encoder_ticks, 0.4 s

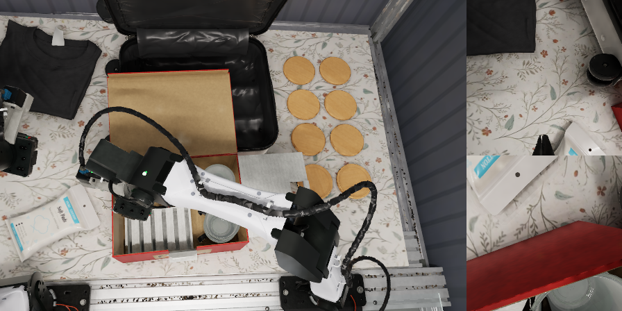R joints 64 120 101 -55 -3 -10, 201 119 105, 8 28 -96, 96 -27 0, 7. L joints 7 66 56 -48 12 19, 292 306 182, 54 -15 -83, -26 -97 1, 0. Camera 1 7 886, 35 -13 -93, -4 -99 12
2777,3408,3200,1418,2014,1932,7,2127,2799,2682,1502,2189,2261,0

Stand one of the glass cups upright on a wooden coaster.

2767,3372,3318,1266,2020,1950,0,2127,2799,2682,1502,2189,2261,0
